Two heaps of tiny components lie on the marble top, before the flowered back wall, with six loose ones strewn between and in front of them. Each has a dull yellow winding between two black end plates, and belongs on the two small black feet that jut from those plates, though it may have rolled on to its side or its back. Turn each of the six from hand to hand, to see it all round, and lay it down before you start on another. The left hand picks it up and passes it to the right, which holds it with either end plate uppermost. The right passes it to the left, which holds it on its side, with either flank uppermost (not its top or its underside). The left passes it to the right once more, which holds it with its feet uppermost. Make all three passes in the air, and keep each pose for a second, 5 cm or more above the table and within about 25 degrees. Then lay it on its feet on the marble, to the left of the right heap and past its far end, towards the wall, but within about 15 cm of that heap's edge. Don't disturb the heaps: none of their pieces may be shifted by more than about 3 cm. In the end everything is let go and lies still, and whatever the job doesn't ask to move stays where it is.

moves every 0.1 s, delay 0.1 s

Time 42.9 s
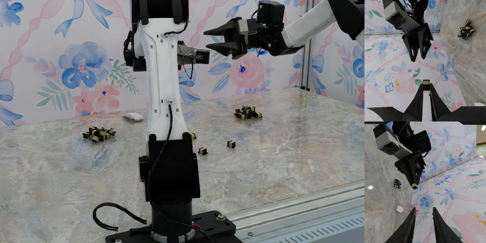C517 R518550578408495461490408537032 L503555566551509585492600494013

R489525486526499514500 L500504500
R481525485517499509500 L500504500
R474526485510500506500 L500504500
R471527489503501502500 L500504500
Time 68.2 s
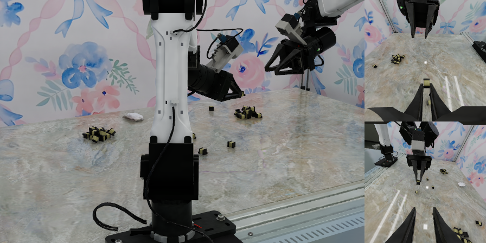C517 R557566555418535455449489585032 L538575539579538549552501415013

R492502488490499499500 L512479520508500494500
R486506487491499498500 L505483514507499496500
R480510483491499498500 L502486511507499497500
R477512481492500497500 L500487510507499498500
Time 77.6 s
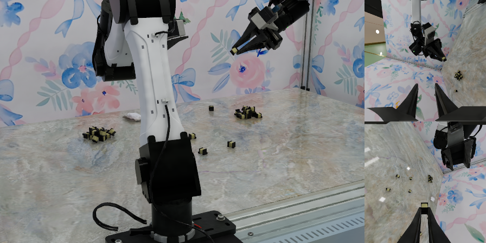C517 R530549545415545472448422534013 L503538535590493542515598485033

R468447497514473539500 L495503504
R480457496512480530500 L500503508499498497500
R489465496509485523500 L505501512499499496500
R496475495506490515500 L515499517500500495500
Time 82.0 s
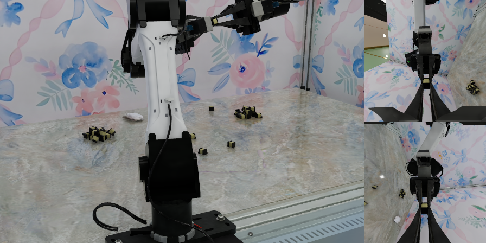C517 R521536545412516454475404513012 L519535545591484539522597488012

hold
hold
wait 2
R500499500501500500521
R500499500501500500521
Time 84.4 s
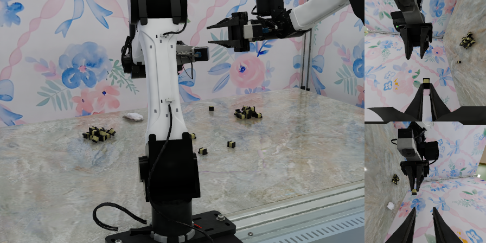C517 R518549571408500461496401511032 L502555565552507585500600492012

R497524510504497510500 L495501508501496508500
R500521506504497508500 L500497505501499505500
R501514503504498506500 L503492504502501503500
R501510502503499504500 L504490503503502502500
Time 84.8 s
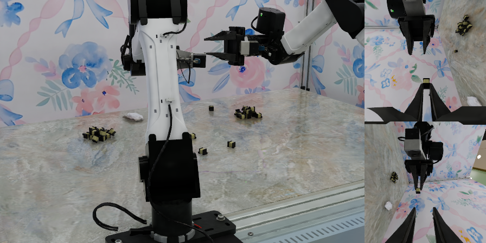C517 R517555572409493458504400508032 L500558566546512588493599490012

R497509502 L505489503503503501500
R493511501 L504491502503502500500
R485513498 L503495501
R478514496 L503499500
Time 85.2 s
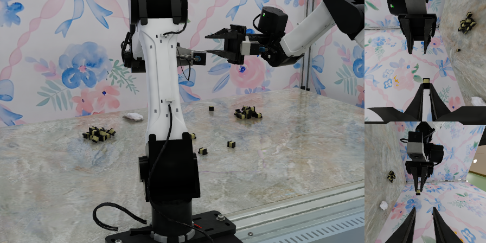C517 R517552572410492458507400504032 L500556567547510588492599492013

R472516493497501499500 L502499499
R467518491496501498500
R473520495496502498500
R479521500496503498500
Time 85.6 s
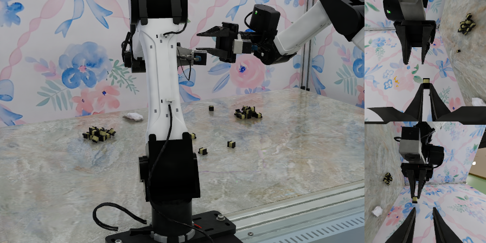C517 R510551567411492455508400503032 L501556567547510587492599493013

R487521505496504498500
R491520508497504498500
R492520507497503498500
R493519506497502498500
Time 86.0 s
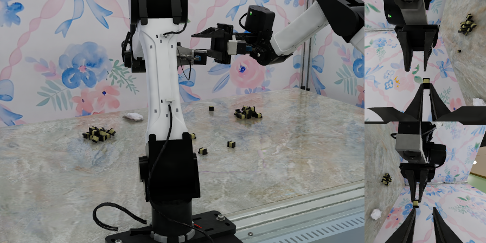C517 R508552567410492457507400504032 L501555567548510587492599493013

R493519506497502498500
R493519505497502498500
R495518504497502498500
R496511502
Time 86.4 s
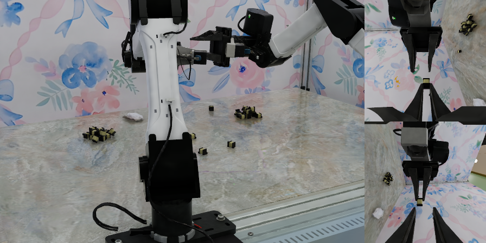C517 R507555569410492458506400506032 L501555567548509587493600493013

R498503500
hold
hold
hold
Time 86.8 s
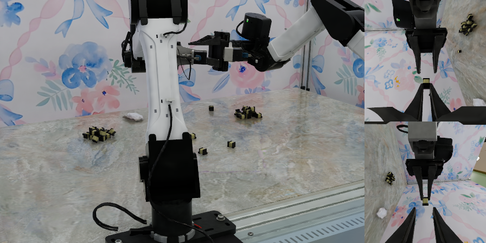C517 R506557569409492459506400507032 L501555567548509587493600493013

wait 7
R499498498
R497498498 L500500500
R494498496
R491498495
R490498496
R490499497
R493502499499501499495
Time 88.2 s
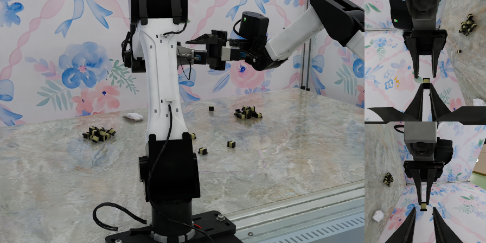C517 R504555567410492458507400505032 L501555567548509587493600493013

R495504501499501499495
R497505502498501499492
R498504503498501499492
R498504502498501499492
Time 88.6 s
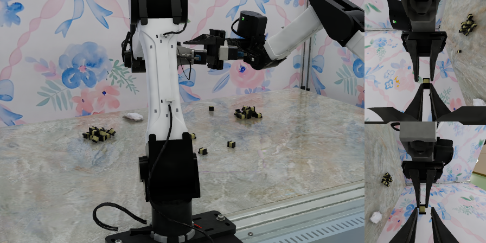C517 R503555566410492458507400505024 L501555567548509587493600493013

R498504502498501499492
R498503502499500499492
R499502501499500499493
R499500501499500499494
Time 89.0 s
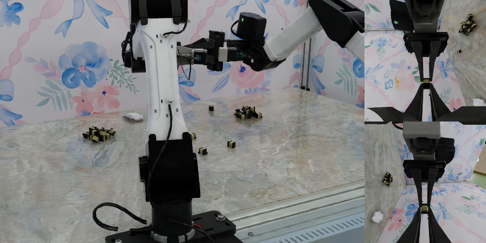C517 R502556567409492458506400506013 L501555567547509588493599493013

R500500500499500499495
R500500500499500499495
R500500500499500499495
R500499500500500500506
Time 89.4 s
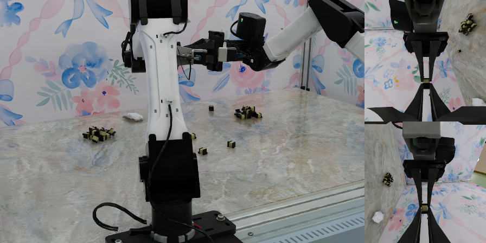C517 R502556567409492458506400506012 L500555567547510588493599493013

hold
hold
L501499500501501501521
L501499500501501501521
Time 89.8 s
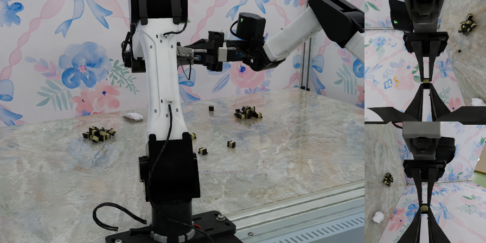C517 R502557567409492458505400507012 L501555567547510588493599493019

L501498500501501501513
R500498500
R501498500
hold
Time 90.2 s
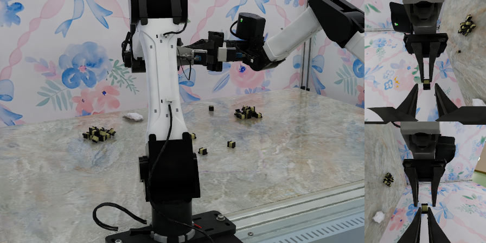C517 R502556567409492459505400507012 L501555567548510587492599493033

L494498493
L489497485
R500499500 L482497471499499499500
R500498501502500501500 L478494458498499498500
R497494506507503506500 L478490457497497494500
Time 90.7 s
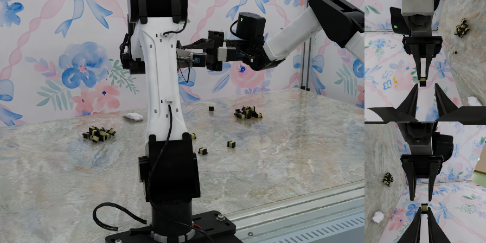C517 R502556567409492459506400507012 L499557562549512586493599490033

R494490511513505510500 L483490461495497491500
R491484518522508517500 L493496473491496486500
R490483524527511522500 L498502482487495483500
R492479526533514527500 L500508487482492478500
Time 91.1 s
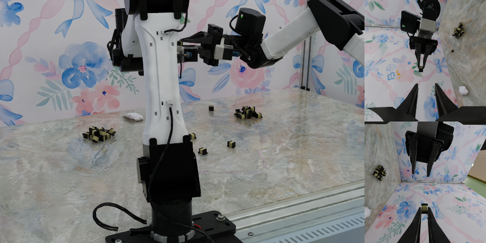C517 R500550571409486461519403489012 L495553551547512587502599485033

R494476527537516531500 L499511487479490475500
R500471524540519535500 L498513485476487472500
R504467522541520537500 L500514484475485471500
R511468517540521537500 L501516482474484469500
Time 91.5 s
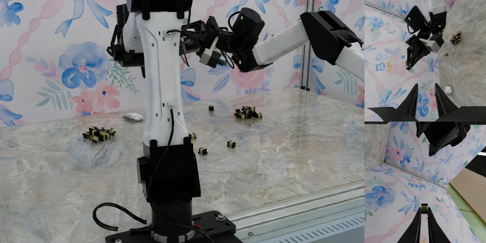C517 R497542576411471465544424451012 L495554548542519589526591469033

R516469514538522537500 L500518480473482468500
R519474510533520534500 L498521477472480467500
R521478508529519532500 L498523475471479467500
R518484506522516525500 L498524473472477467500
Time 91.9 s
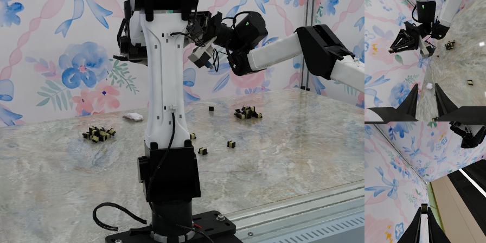C517 R501533578418455465553465423013 L496556542536529589555570455033

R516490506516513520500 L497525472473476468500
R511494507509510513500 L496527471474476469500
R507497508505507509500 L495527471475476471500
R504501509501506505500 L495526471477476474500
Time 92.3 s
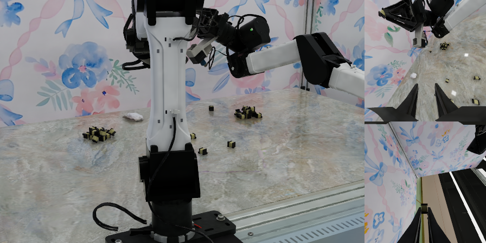C517 R504530577423448464551484415013 L497561534528540587580540456033

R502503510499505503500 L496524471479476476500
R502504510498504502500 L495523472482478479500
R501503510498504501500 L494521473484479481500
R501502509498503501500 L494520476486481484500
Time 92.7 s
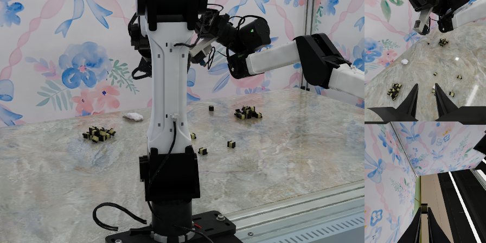C517 R504529578424446465549486414013 L496565527521550584593515468033

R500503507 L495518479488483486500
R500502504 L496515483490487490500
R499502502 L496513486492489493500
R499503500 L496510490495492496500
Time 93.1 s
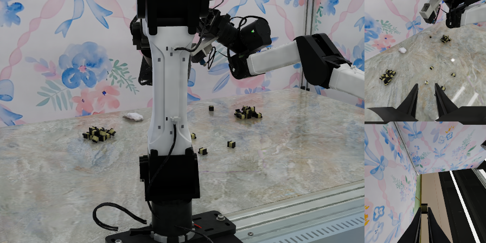C517 R505529579423445467548486413013 L496568523517556581598502478033

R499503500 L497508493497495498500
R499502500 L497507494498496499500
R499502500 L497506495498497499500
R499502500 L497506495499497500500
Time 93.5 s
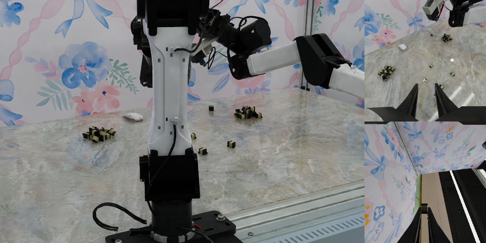C517 R505530579423445467547486413013 L496568522516557581598500481033

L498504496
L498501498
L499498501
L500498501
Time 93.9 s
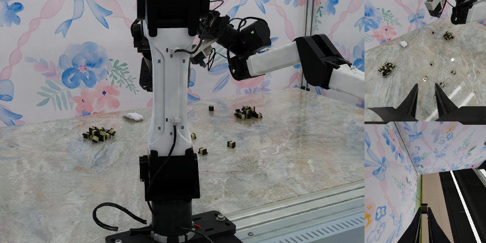C517 R505530580423445467547485413013 L495570521514558580599500483033

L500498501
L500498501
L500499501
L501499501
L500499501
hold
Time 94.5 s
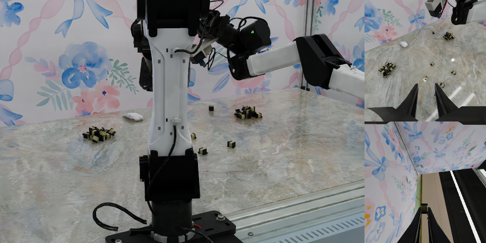C517 R505530580423445467547486413013 L495570521514558581599500483033

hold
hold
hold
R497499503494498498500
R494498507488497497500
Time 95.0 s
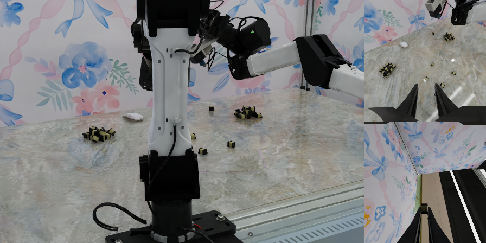C517 R505530580423445467548485413013 L495570521514557581599500483033

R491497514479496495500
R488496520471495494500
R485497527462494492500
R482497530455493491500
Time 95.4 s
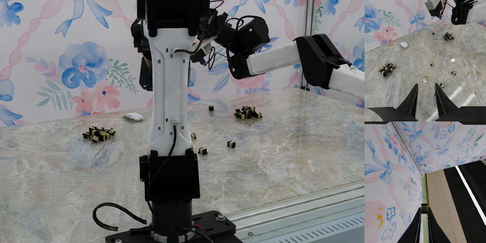C517 R503530584421444474549468419013 L495570521514557581599500483033

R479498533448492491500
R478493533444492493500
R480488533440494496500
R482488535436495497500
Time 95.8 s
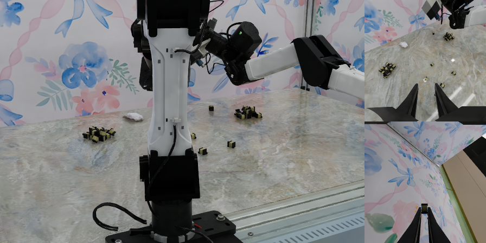C517 R495540596414449501546423456012 L495570521514557581599500483033

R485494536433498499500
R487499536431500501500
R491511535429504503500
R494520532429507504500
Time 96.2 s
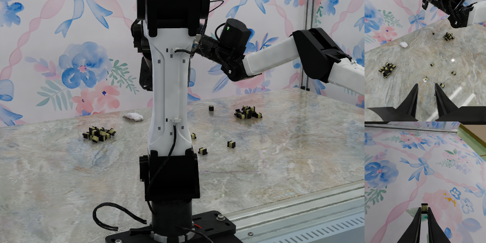C517 R489548606412465532542410515012 L495570521514557581599500483033

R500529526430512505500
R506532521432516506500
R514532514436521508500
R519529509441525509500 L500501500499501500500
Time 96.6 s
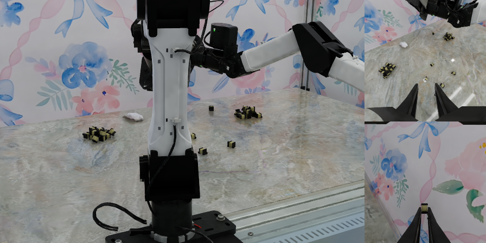C517 R489567614420499560547438563012 L495570521514557581599500483033

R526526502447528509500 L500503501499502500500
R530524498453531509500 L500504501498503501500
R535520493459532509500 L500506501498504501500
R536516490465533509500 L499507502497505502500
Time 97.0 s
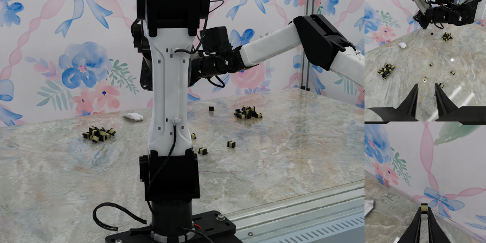C517 R497584614440533573568473568013 L496570521516557581598500480033

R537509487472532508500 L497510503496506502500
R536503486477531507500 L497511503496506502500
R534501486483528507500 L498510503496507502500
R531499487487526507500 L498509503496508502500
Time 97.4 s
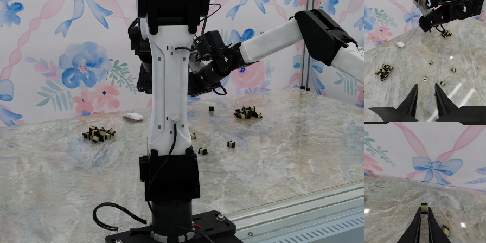C517 R507594611461553576585489551013 L496572521519559578597501476033

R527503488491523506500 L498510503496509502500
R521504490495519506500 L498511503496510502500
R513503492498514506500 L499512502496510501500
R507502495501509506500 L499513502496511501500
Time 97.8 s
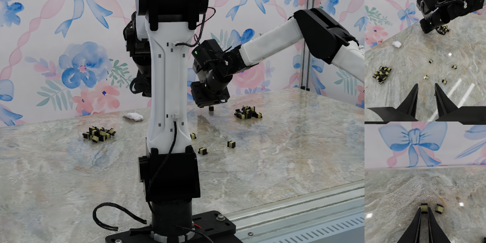C517 R517605607480563575595493531013 L495575522524562575594503467033

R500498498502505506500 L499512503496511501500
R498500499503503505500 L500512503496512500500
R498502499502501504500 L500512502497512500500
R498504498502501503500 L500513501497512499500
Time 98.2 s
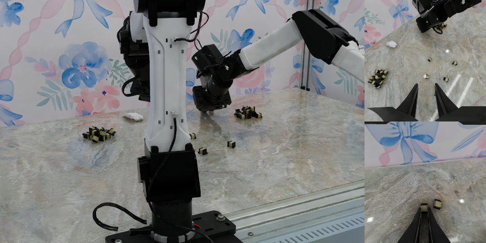C517 R517606607481561577596495527012 L494578523531563571591503458033

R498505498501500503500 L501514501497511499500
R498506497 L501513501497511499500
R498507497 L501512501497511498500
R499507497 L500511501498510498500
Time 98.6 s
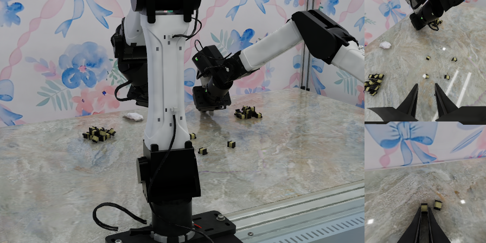C517 R517606607481560578596496527013 L493582524537564567586502449033

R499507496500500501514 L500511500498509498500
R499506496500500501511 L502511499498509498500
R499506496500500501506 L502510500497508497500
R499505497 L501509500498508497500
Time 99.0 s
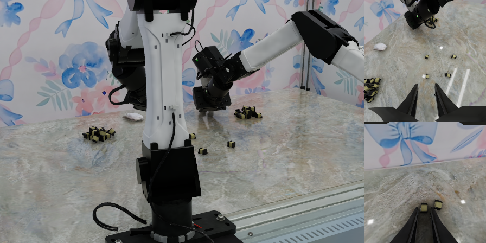C517 R518606607481560577596496527024 L493584524543564564582502443033

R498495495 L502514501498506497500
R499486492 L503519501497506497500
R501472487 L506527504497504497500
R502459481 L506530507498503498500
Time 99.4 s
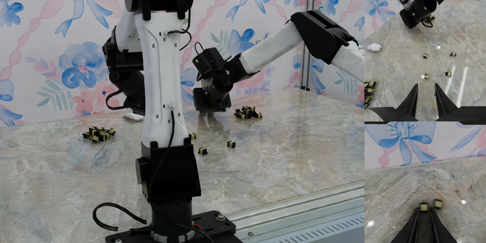C517 R518607607481559578597497525023 L493588524546564561580500440033

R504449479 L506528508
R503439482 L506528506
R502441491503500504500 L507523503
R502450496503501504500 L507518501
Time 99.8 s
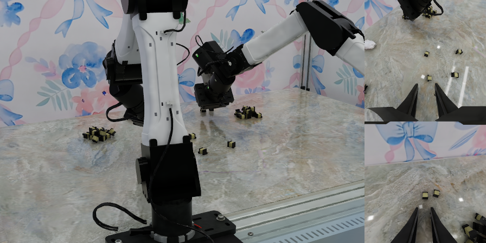C517 R518599600481562576596495528023 L493596527547564561579501439033

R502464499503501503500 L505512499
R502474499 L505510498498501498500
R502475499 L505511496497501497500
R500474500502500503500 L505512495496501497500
